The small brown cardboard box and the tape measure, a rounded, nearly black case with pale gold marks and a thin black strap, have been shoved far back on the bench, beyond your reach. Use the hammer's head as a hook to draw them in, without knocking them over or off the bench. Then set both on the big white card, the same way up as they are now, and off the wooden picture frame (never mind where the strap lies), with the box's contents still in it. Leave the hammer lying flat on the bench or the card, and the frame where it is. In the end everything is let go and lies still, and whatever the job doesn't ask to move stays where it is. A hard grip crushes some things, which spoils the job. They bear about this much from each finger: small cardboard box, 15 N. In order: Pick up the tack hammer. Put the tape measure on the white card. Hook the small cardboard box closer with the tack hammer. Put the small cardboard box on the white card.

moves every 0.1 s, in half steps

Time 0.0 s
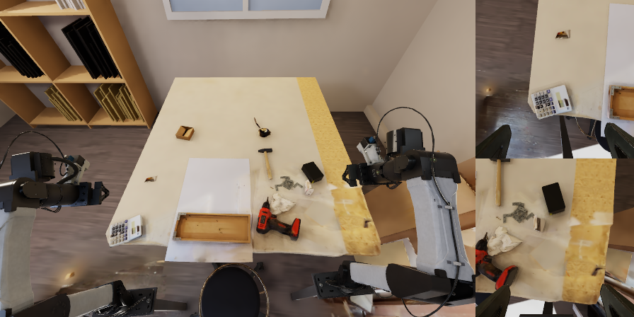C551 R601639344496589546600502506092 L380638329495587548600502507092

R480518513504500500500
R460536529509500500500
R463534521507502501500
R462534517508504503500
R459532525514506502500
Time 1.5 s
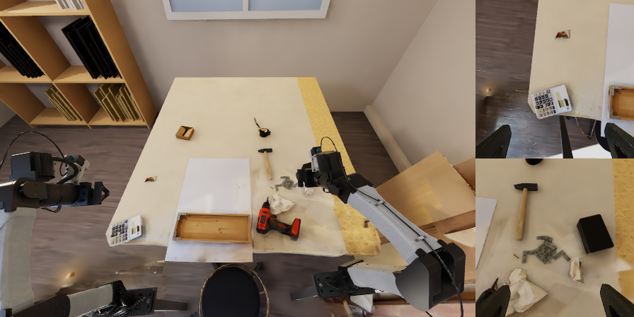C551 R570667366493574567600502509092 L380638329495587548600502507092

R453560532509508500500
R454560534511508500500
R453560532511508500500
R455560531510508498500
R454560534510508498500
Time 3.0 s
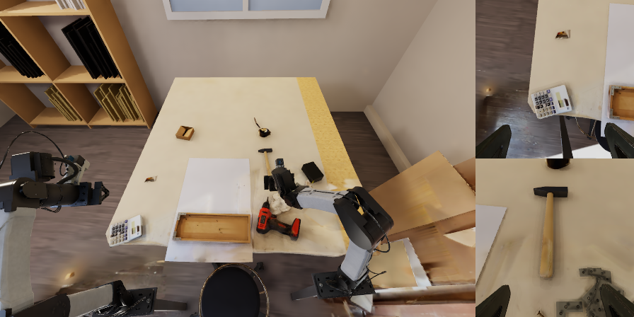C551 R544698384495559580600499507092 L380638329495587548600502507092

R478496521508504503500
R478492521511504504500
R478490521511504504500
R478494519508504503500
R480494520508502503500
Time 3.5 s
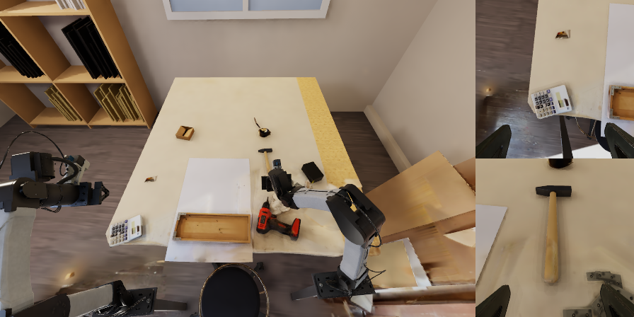C551 R542700385496558581600498506092 L380638329495587548600502507092

R482488519509502505500
R487486515509502505500
R488484512506502504500
R490486511506502504500
R490486511505502502500
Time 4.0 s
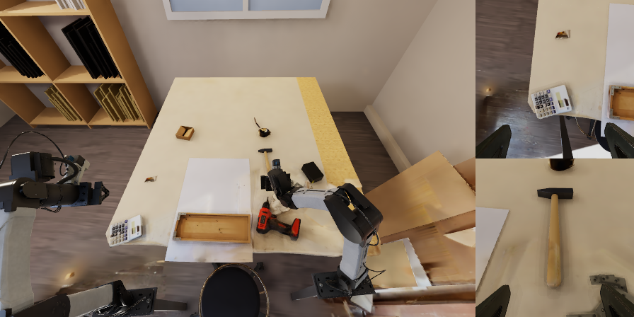C551 R541700386495556582600499506092 L380638329495587548600502507092

R490486511505502502500
R491488509
R495492504
hold
hold
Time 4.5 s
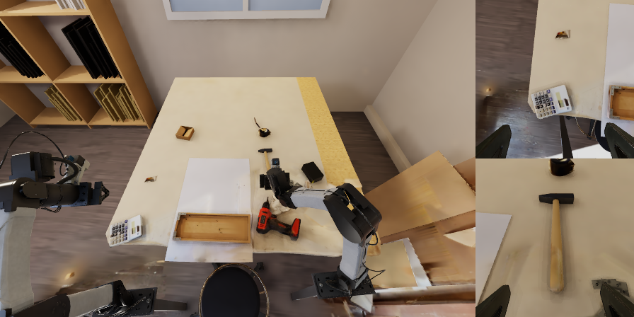C551 R540699387496555584600500505092 L380638329495587548600502507092

hold
hold
hold
R503516516496500502460
R506528528494502501460
R506532528494500501473
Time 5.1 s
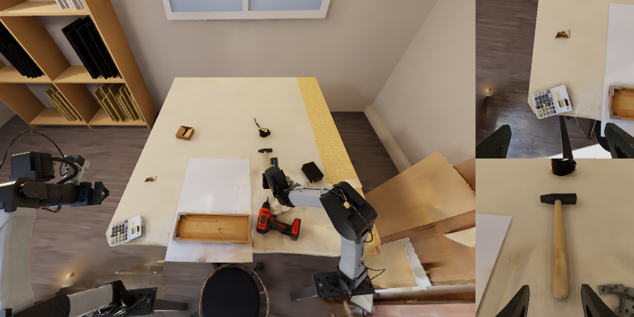C551 R538701389496555583600499505051 L380638329495587548600502507092

R510532522494500501491
R513530520
R510526517
R508522514
R507520510
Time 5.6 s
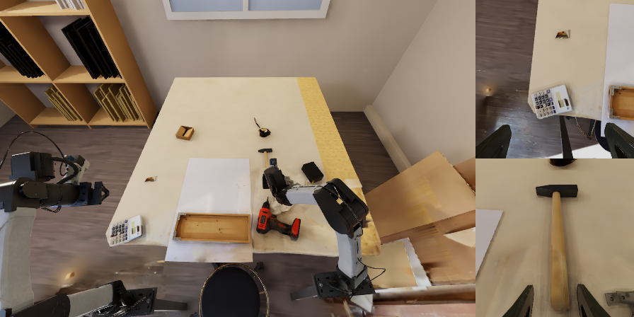C551 R539706392497557582600499504045 L380638329495587548600502507092

R507518510
R509520509
R510522509
R510520509
R510512509
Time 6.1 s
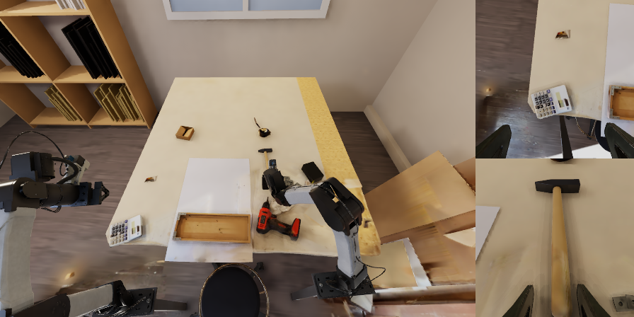C551 R539710393497557582600500504045 L380638329495587548600502507092

R510506507
R510502507
R509504505
R509504505
R508504503
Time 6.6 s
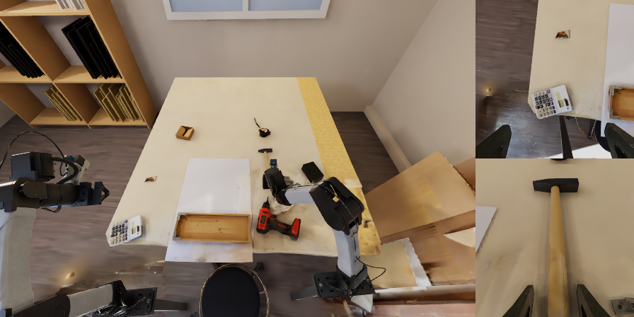C551 R540710394496557582600500504045 L380638329495587548600502507092

R503502501
R500502500
hold
hold
hold
